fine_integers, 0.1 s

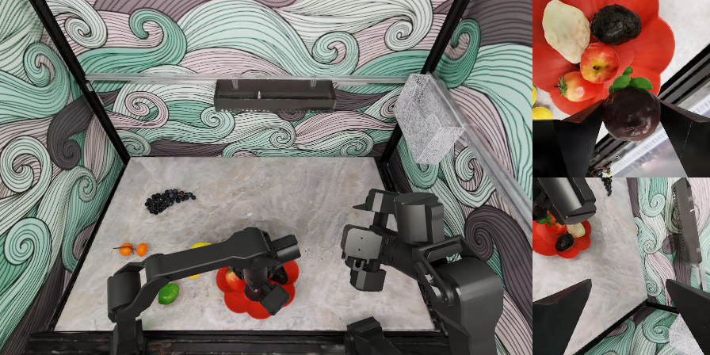R 164 -242 381, 70 29 -65, 71 -19 68, 86. L 129 -31 128, 0 0 -100, -74 -68 0, 55. Camera -128 -56 894, 65 0 -76, -1 -100 0
16367,-24214,38101,19188,17847,11296,8600,12919,-3090,12831,28747,-12655,-39,5472

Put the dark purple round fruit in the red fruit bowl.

16346,-24215,38115,19188,17847,11296,8550,11743,-3136,12937,28780,-12523,-187,1377
